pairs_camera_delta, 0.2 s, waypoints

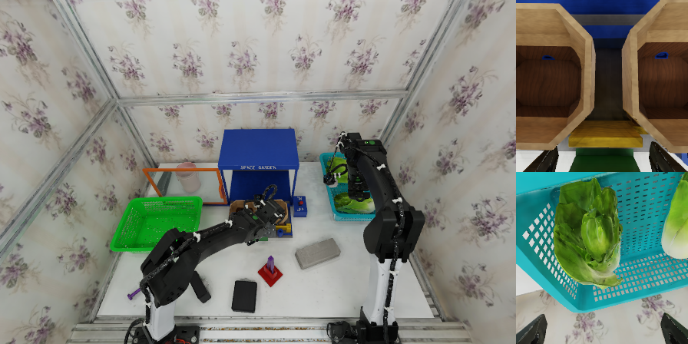R 378 59 827, 40 50 77, 16 -86 48, 95. L 3 211 860, 2 20 98, 100 0 -2, 78. Camera 860, -3 -66 -75

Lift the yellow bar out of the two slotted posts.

R: position x=+0 y=+0 z=+0 rotation rx=+0.0 ry=+0.0 rz=-0.1 grip=+1 | L: position x=+2 y=+4 z=+7 rotation rx=-0.2 ry=+0.0 rz=+0.0 grip=+1
